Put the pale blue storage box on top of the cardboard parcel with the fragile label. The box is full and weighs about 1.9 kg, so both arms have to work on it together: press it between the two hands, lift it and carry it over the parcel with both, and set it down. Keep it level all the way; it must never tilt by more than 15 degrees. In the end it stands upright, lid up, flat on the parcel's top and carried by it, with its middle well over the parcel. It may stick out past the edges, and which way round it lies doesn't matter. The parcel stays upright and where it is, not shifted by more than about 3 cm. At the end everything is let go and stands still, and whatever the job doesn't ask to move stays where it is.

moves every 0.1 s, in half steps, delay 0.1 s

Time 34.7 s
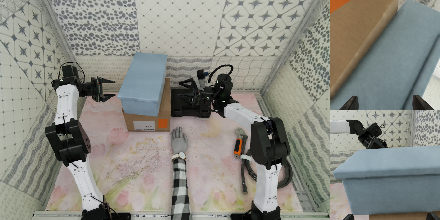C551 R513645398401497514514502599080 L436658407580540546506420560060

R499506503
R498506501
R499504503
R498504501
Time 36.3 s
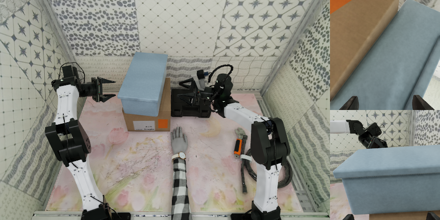C551 R512645398401498514514503599080 L436658407580540546505420560060

done
